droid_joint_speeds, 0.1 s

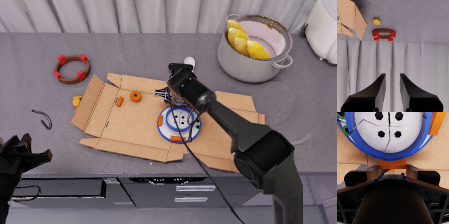R joints 35 124 -106 -16 60 48, 447 -57 48, 39 -4 -92, 13 99 1, 49. L joints 8 34 -32 3 27 -3, 231 339 202, 91 16 -39, -17 98 0, 20. Camera -8 -2 711, 52 -2 -85, -3 -100 0

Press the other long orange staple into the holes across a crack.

[0.00, -0.01, 0.01, 0.00, -0.01, 0.00, 0.93, 0.00, 0.00, 0.00, 0.00, 0.00, 0.00, 0.78]
